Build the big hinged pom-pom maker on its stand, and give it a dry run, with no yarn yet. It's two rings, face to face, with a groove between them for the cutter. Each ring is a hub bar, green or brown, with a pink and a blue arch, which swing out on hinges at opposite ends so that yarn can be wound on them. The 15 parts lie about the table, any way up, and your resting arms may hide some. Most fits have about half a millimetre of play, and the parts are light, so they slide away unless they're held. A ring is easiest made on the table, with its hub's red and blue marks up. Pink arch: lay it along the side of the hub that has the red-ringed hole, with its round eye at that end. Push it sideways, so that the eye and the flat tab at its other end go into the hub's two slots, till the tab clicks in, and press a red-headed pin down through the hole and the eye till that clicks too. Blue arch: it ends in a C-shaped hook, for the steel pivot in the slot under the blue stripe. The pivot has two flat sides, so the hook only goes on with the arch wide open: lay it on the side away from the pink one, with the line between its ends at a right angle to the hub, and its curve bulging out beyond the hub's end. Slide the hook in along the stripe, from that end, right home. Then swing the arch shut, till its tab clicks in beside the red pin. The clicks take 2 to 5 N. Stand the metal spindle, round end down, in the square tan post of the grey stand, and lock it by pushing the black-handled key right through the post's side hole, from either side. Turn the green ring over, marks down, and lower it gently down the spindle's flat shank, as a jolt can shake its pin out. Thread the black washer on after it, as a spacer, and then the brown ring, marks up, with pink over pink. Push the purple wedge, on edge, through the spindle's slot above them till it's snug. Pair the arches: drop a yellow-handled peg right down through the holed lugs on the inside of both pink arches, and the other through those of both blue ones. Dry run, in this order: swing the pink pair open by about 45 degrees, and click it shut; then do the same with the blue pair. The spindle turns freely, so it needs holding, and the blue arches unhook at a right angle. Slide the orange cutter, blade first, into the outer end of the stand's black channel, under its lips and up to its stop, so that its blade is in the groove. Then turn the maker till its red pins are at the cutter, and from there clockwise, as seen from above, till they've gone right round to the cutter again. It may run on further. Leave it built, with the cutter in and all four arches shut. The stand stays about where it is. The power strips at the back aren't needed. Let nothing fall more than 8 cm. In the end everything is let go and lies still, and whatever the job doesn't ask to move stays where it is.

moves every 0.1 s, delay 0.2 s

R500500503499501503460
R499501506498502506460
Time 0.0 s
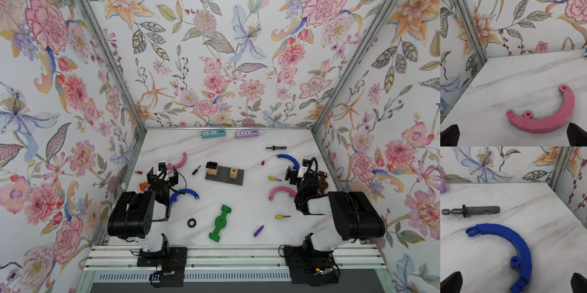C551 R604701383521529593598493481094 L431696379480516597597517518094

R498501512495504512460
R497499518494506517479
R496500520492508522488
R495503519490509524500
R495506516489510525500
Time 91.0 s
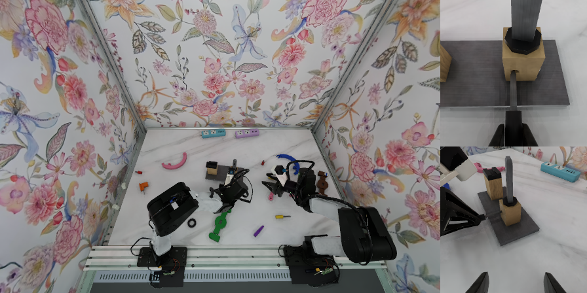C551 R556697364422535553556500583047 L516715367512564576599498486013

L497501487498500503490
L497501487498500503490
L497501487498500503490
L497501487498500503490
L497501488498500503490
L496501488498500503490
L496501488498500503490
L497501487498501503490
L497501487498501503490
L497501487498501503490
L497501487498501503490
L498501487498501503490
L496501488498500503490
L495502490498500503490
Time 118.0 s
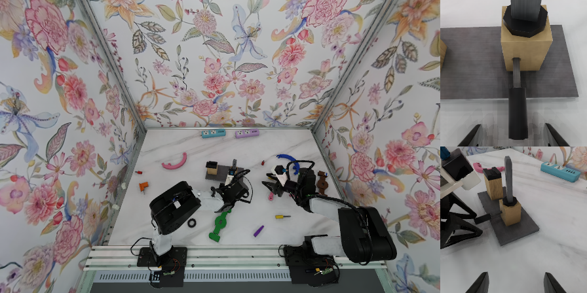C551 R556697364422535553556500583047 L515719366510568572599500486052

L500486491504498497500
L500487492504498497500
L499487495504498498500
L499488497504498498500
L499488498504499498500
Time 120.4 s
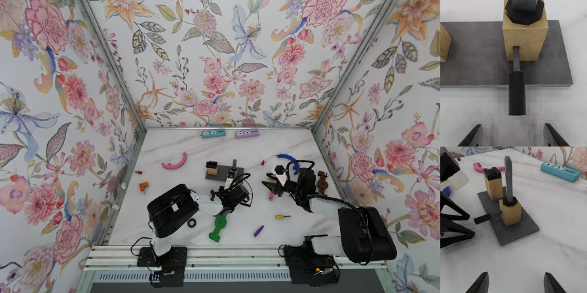C551 R556697364422535553556500583047 L515718362510567574599499487052

L499496500
hold
hold
hold
hold
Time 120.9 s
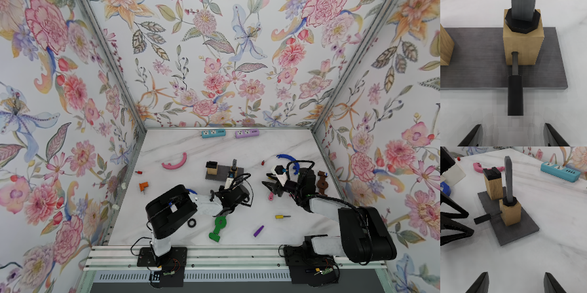C551 R556697364422535553556500583047 L515716362511565575599499487052

L500500500500500499460
L501500500500500499460
L501499501500500499467
L501499501500500499488
hold
L501499501
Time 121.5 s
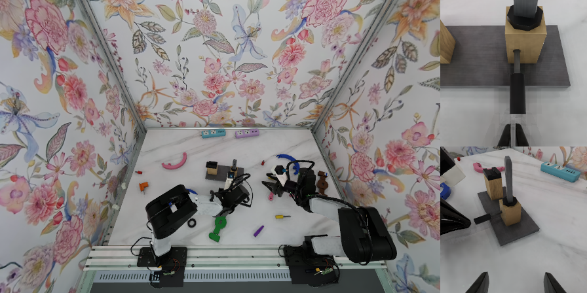C551 R556697364422535553556500583047 L515716362510566575599499487001

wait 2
L502499502
L502499503
L503499504
L504499505
L505499504
L505499504
L505499504
L505499504
L504500504
L503501503
L501504501
L500505500
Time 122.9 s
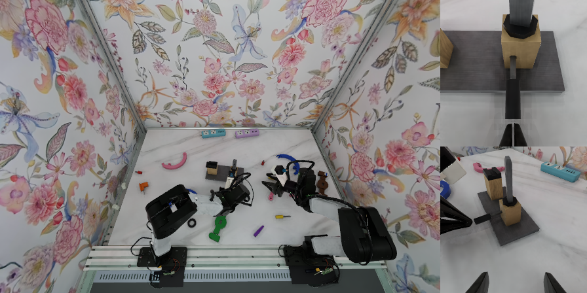C551 R556697364422535553556500583047 L516715362511565575599497487000

L500505500
L500505500
L500505500
L500505500
L500505500
L500504500
L500502500
hold
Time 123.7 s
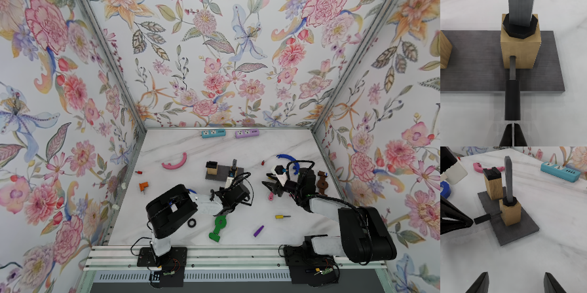C551 R556697364422535553556500583047 L516715363512565575599497487000

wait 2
L500500502
L500500503
L500500504
L501501504
L501501505
L501500506
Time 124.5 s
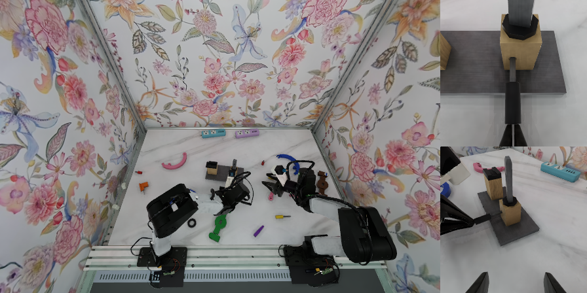C551 R556697364422535553556500583047 L516716363512565575599498487000

L500498508
L499497509
L499496511
L499496513502498499500
L499495514503498499500
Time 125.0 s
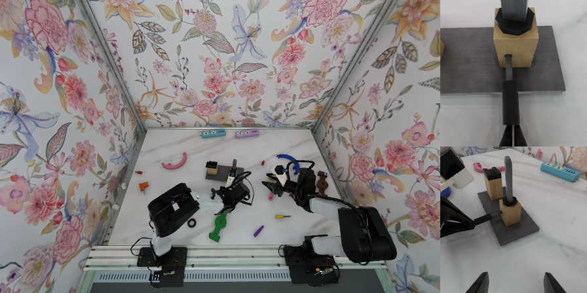C551 R556697364422535553556500583047 L517717363512567573599499485000

L499493516504497498500
L499491517504497498500
L500490519505496498500
L500489520505496497500
L499489520505496497500
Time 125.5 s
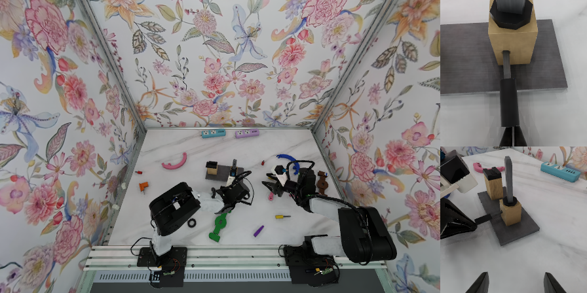C551 R556697364422535553556500583047 L517719364513569571598500483000

L498490517505496498500
L500495509503498500500
L500498505
L499499505
L498499504
